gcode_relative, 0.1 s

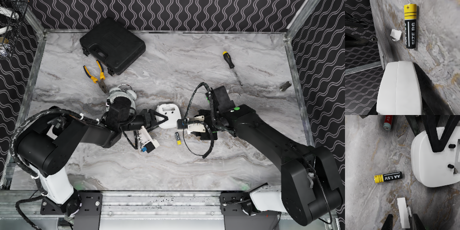R 253 -113 69, 10 50 -86, 99 6 15, 25. L 295 0 45, 22 -89 -40, -5 40 -92, 39. Camera 0 -28 852, 37 -1 -93, 0 -100 1

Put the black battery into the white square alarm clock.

T1 G91 G1 X-3.6 Y1.5 Z1.7 A0.1 B0.8 C-4.0 S25.7
T2 G91 G1 X0.0 Y0.0 Z0.0 A0.0 B0.0 C0.0 S0.0
